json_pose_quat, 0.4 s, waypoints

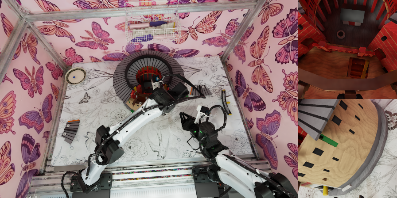R 287 -180 122, 86 38 -35, 3 -71 -70, 19. L 363 -43 190, 60 15 -79, 20 -98 -4, 10. Camera 25 7 869, 44 -2 -90, -6 -100 -1
{"right": {"position": [0.287, -0.180, 0.122], "rotation": [0.337, -0.801, 0.176, -0.462], "gripper": 0.019}, "left": {"position": [0.363, -0.043, 0.190], "rotation": [0.052, -0.942, -0.086, -0.321], "gripper": 0.010}}

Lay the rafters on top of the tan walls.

{"right": {"gripper": 0.020}, "left": {"position": [0.365, -0.044, 0.190], "rotation": [0.051, -0.942, -0.087, -0.321], "gripper": 0.000}}
